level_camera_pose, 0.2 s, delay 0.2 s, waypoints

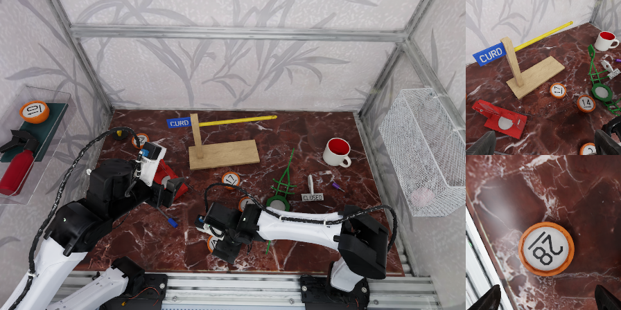R -18 865 268, -28 96 10, 35 0 94, 87. L -166 612 363, 45 49 75, 86 0 -51, 87. Camera 945, 1 82 57, 100 -1 0
R495716317472596510535500594087 L458653341545549575586500449087

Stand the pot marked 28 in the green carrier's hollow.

R492721318472595511536500593088 L458653341546549574585500448088
